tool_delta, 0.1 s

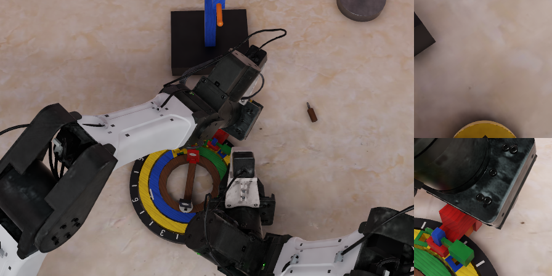R 54 787 267, -1 39 92, 100 -1 2, 25. L 66 827 404, 37 82 44, 81 -6 -58, 45. Camera 845, 0 92 39, 100 0 0

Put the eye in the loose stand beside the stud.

R500500500500500500501 L497499501500499500515
